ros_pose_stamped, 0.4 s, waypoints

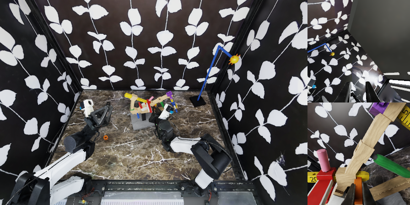R 390 -63 219, 97 24 4, 20 -74 -65, 11. L 241 143 412, 41 -65 64, -63 30 72, 23. Camera -118 -48 892, 64 -1 -77, 0 -100 1
right_pose: {position: {x: 0.3903, y: -0.0632, z: 0.2195}, orientation: {x: -0.676, y: 0.160, z: -0.641, w: 0.326}}
right_gripper: {position: 0.0113}
left_pose: {position: {x: 0.2413, y: 0.1434, z: 0.4123}, orientation: {x: 0.425, y: 0.038, z: 0.409, w: 0.806}}
left_gripper: {position: 0.0232}

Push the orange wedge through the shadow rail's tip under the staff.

right_pose: {position: {x: 0.3863, y: -0.0668, z: 0.2193}, orientation: {x: -0.676, y: 0.160, z: -0.641, w: 0.326}}
right_gripper: {position: 0.0289}
left_pose: {position: {x: 0.2411, y: 0.1434, z: 0.4124}, orientation: {x: 0.425, y: 0.038, z: 0.409, w: 0.807}}
left_gripper: {position: 0.0237}
